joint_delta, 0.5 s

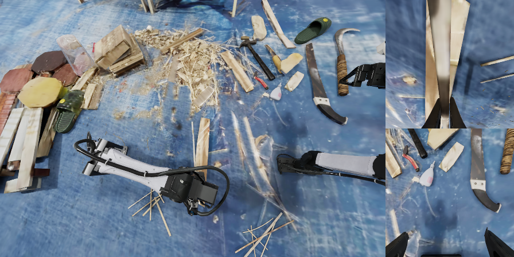R joints -14 78 98 -85 -6 -11, 273 -538 303, 45 1 -89, -2 -100 -2, 92. L joints -104 136 128 -76 -6 69, -99 11 92, 8 -14 -99, -13 98 -15, 9. Camera -82 -2 722, 32 7 -94, 8 -100 -4

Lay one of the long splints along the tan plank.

L530565551517496615491
